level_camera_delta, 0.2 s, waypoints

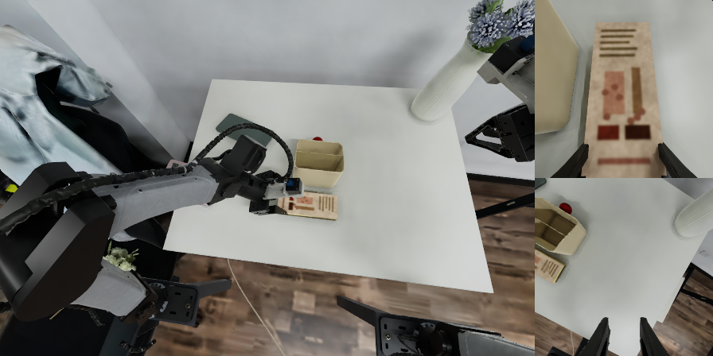R 327 329 205, -11 91 41, 92 -7 39, 29. L 10 578 175, 68 73 -9, -13 0 -99, 57. Camera 614, -6 92 39, 100 6 0

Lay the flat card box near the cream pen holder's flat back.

R500500500500500500501 L500503503498500499494
